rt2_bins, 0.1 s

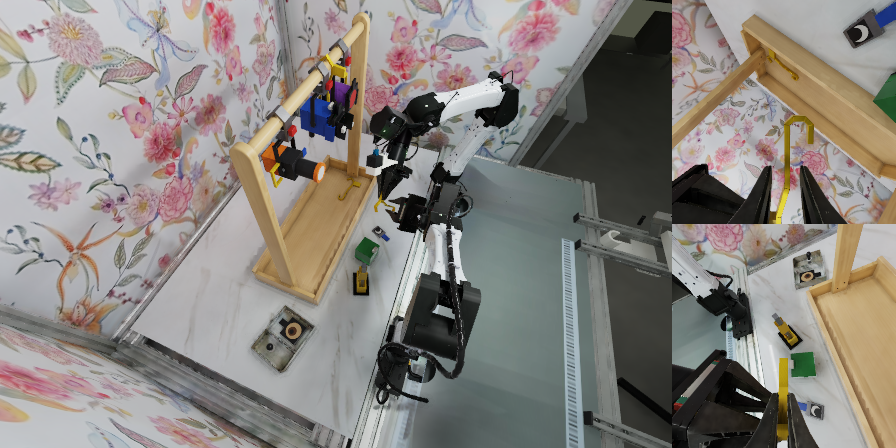R 176 -26 255, 0 76 -65, 93 -24 -28, 8. L 144 -32 206, 75 -43 -51, 0 76 -65, 25. Camera 92 508 883, 22 -52 -83, -92 -38 -1

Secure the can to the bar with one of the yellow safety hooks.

0 128 128 128 128 128 128 255 125 130 131 128 128 128 182
